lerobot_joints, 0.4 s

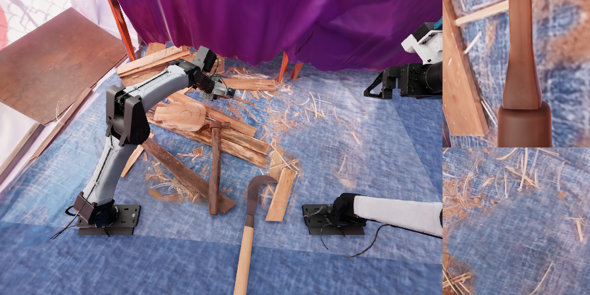R joints -12 76 98 -84 -6 -11, 275 -427 307, 47 1 -88, 0 -100 -1, 95. L joints -34 150 137 -42 8 81, 518 11 57, 39 -43 -81, -77 33 -55, 33. Camera -34 1 616, 44 0 -90, 0 -100 0
{"right_j1.pos": -12.1, "right_j2.pos": 76.4, "right_j3.pos": 97.8, "right_j4.pos": -83.8, "right_j5.pos": -6.1, "right_j6.pos": -10.6, "right_grip.pos": 100, "left_j1.pos": -33.8, "left_j2.pos": 150.0, "left_j3.pos": 137.1, "left_j4.pos": -42.2, "left_j5.pos": 8.4, "left_j6.pos": 80.6, "left_grip.pos": 35}

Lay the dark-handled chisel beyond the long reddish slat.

{"right_j1.pos": -12.1, "right_j2.pos": 76.4, "right_j3.pos": 97.8, "right_j4.pos": -83.8, "right_j5.pos": -6.1, "right_j6.pos": -10.6, "right_grip.pos": 100, "left_j1.pos": -34.1, "left_j2.pos": 154.8, "left_j3.pos": 141.9, "left_j4.pos": -45.4, "left_j5.pos": 10.8, "left_j6.pos": 83.4, "left_grip.pos": 0}
